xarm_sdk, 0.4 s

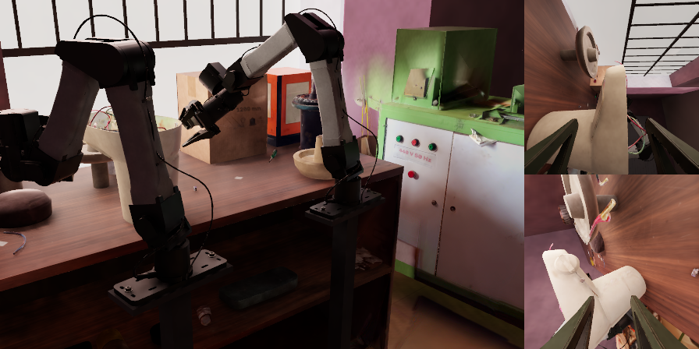R 396 -58 153, 24 81 -53, -32 -45 -83, 49. L 375 247 199, 59 -80 -1, 0 -2 100, 91. Camera -697 708 488, 68 -66 -32, -70 -72 0
right.set_servo_cartesian([396.1, -58.0, 153.0, -122.3, 9.0, -22.1])
right.set_gripper_position(451)
left.set_servo_cartesian([375.0, 246.9, 199.0, 90.7, -0.6, 36.5])
left.set_gripper_position(839)

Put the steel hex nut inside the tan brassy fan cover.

right.set_servo_cartesian([387.9, -68.8, 121.7, -141.7, 4.0, -22.1])
right.set_gripper_position(325)
left.set_servo_cartesian([375.0, 246.9, 198.6, 90.7, -0.9, 36.5])
left.set_gripper_position(850)
